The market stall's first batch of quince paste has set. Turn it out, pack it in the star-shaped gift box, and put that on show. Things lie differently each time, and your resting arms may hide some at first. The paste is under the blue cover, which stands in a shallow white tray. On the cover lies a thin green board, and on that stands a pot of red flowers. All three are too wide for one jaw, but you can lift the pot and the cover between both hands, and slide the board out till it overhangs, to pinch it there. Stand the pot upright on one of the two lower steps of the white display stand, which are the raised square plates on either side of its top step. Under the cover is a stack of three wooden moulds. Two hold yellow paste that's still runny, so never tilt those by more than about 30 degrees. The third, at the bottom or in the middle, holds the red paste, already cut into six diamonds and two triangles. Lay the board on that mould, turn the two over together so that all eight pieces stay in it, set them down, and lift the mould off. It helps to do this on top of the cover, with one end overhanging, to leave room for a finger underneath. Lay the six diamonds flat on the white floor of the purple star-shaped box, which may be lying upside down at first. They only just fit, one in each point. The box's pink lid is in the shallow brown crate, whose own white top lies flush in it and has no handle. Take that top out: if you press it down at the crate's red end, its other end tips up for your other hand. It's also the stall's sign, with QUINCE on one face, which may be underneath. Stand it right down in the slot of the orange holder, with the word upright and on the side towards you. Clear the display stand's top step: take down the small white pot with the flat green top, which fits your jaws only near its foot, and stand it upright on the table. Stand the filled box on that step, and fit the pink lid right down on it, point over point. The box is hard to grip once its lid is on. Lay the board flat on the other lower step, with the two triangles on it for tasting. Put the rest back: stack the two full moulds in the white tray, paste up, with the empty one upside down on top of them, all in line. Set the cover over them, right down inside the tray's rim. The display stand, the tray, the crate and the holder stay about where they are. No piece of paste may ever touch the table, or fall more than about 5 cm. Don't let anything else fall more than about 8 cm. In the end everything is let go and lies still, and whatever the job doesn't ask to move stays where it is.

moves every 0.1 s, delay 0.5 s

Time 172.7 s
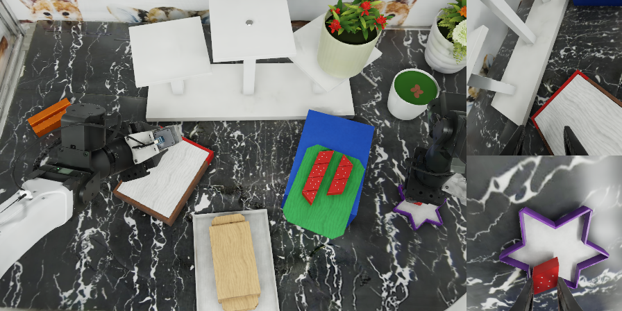C563 R583707328500600498466499406024 L460686348553559561534551421040

R500499503
R500499502
hold
hold
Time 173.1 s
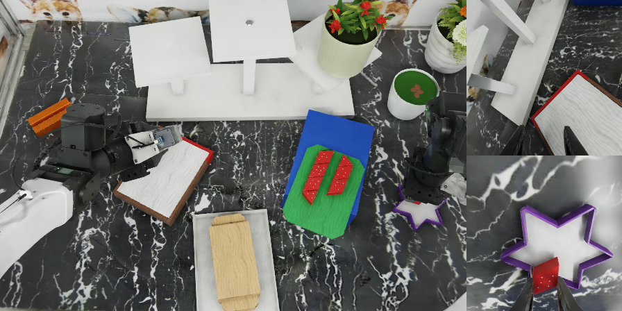C563 R582708328500600499466499406024 L460686348553559561534551421040

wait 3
R501499501500499500514
R501499500500499500514
R501500500500499500510
hold
hold
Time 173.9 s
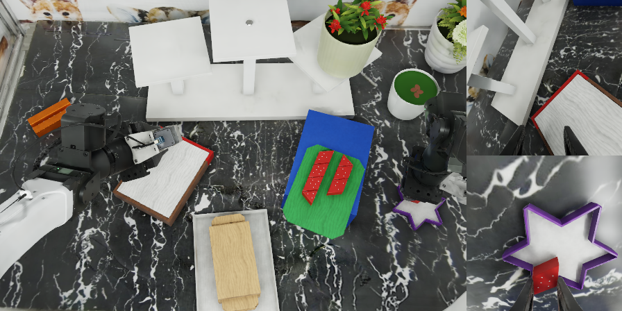C563 R582708329500600500466500406024 L460686348553559561534551421040

hold
R499489498502498500500
R498478497504497499500
R493468495504490499500
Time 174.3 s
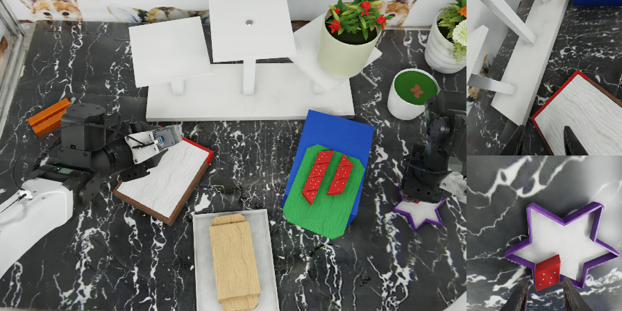C563 R582708330500600500467500406037 L460686348553559561534551421040

R488459493504483499500
R482459493503477499500
R480463490501474499500
R479468488499472499500
R478470488499472499500
R477471490500472499500
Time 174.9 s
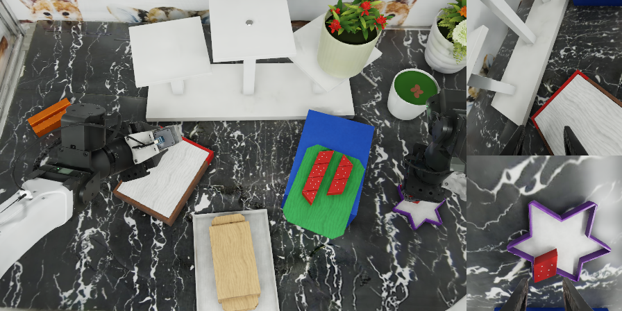C563 R581702329500600503473503404037 L460686348553559561534551421040

R477471490500472499500
R477473491501472499500
R477475492501472499500
R476477492501472499500
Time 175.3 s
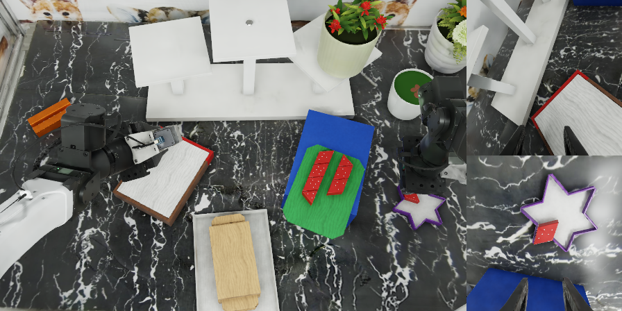C563 R575694329500600504496504400037 L460686348553559561534551421040

R476478492501472499500
R475479492502472499500
R476482492501472499500
R475484492502472499500
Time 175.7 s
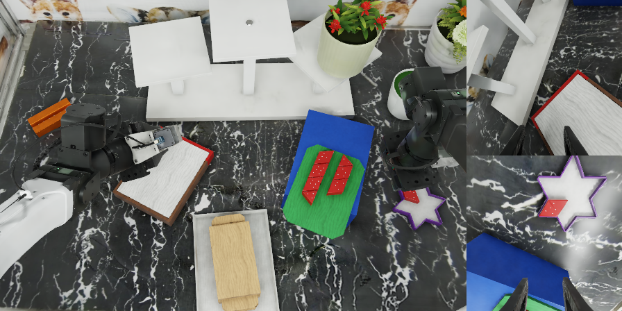C563 R567688327500600503524503403037 L460686348553559561534551421040

R476485493502472499500
R476489492502473499500
R476491492502473499500
R485494494501481500500
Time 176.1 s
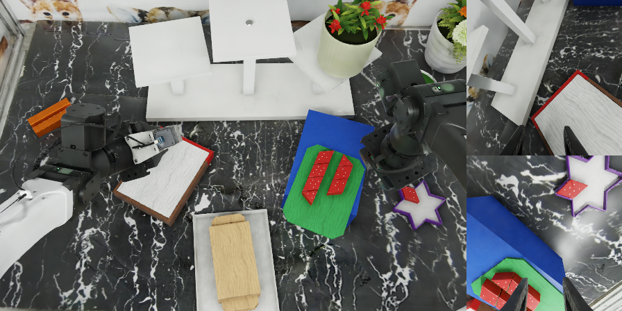C563 R557683326500600503554503416037 L460686348553559561534551421040

R486495496501483500500
R487497497502484500500
R486498497502485500500
R489502497501488500500
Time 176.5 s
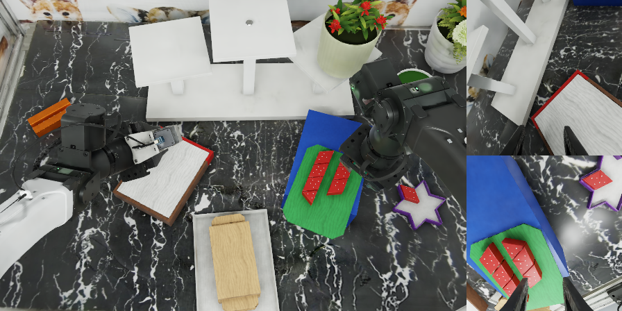C563 R550680325499600504573503432037 L460686348553559561534551421040

R493505499501492500500
R496507501501495501500
R496510500501496501500
R496512499500496500500
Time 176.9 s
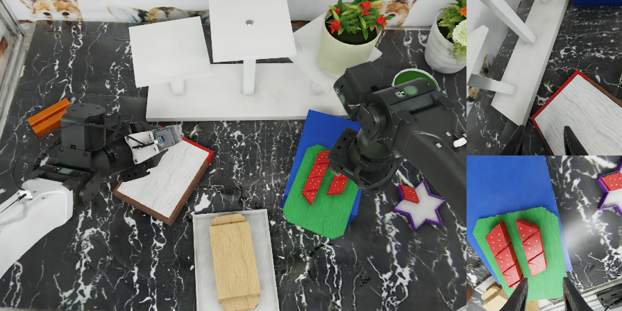C563 R545680323499600505584503446037 L460686348553559561534551421040

R495512499500496500500
R496509500
R497507500
R498505500
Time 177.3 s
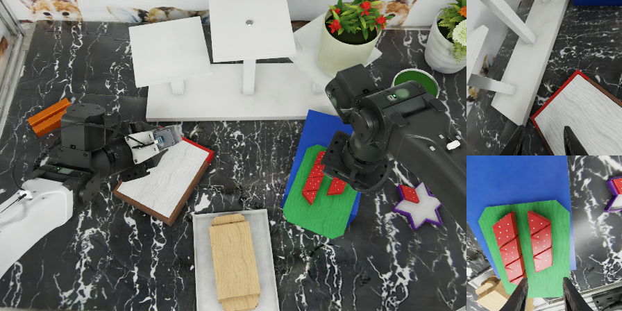C563 R543680323499600505588504453037 L460686348553559561534551421040

R499504499
R499504499
R499504499
R499503499
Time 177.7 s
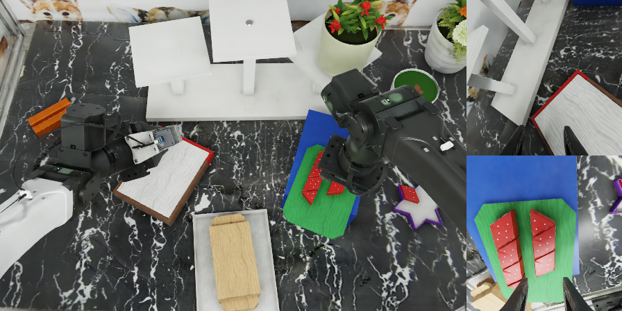C563 R542682323499600505589503456037 L460686348553559561534551421040

R499502499
hold
hold
hold
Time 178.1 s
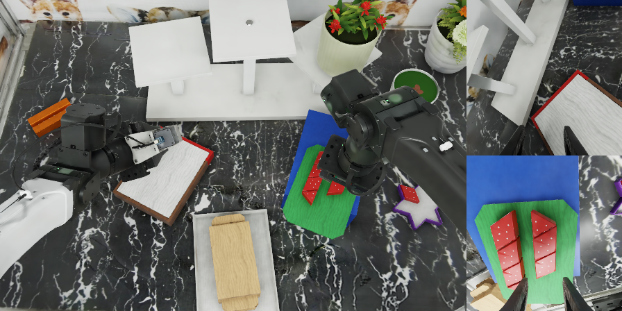C563 R542683323499600505590504456037 L460686348553559561534551421040

hold
R500503500
R500506500498500499500
R500507500
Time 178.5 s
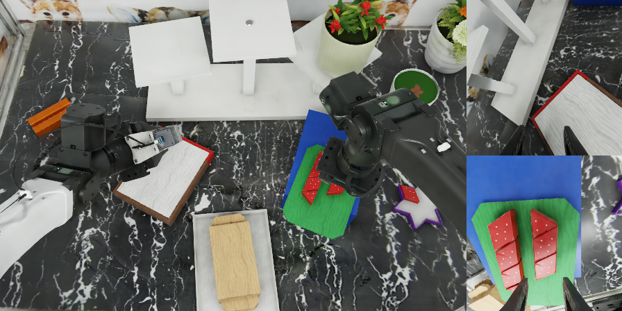C563 R542684323499600505590503456037 L460686348553559561534551421040

R500509500497499499500
R500509501497499499500
R500510500496499498500
R500507500497499499500
R500504500
hold
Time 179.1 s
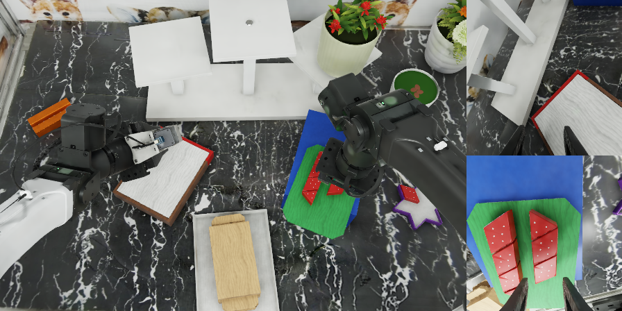C563 R542685323499600504590502456037 L460686348553559561534551421040

hold
hold
R500499500500500500480
R500499500500500500480
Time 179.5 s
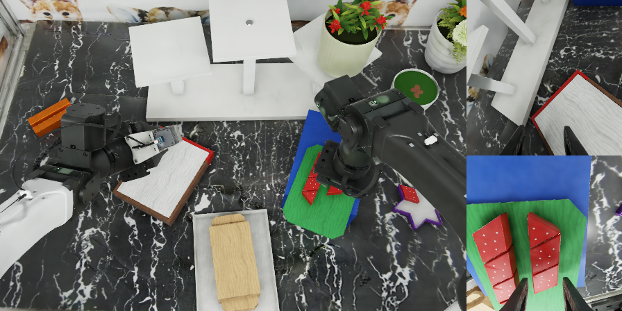C563 R542688323501600501591500457037 L460686348553559561534551421040

R500499500500500500489
R500499500500500500494
R500499500500500500494
R500499500500500500494
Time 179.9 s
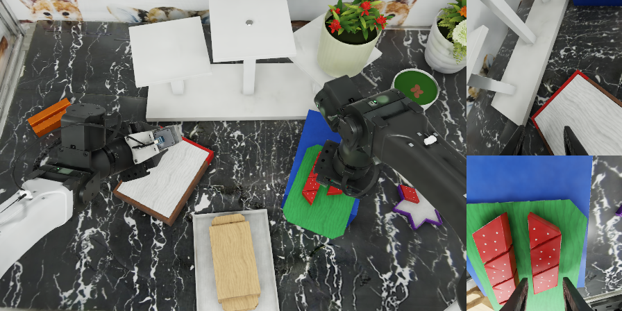C563 R542688323501600501591500458033 L460686348553559561534551421040

R500499500500500500504
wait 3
R499497498
R499495496
R499488496503500502500
R499480497506501503500
R504472498508502504500
R509467498509503504500
R524475498505506501500
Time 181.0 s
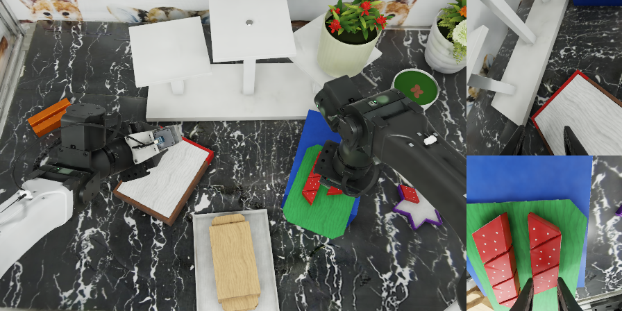C563 R542688322501600500591499458024 L460686348553559561534551421040

R536484498501509499500
R545491499498511497500
R546498498498512497500
R545503496498512498500
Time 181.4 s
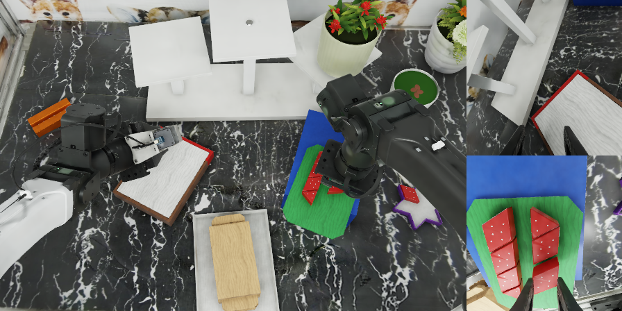C563 R542684322499600504591503458024 L460686348553559561534551421040

R545508495499512498500
R543515495499512499500
R539520498501511499500
R536522502503511500500
